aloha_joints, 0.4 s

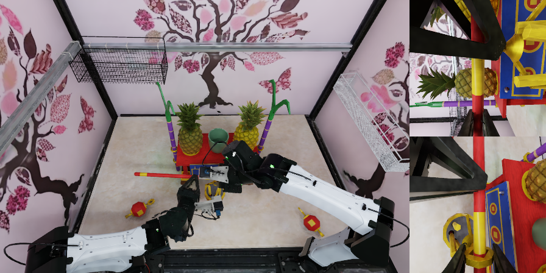R joints 53 85 81 -49 -2 -38, 225 14 234, 33 51 -80, 93 -5 35, 32. L joints -70 56 21 34 -56 91, 221 92 236, 97 -26 -1, 0 3 -100, 11. Camera -118 65 880, 63 -1 -77, -1 -100 0
[-1.229, 0.983, 0.367, 0.602, -0.982, 1.584, 0.12, 0.928, 1.478, 1.415, -0.852, -0.041, -0.662, 0.35]

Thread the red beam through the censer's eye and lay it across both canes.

[-1.228, 0.983, 0.367, 0.604, -0.978, 1.585, 0.00, 0.953, 1.533, 1.475, -0.845, -0.029, -0.641, 0.00]
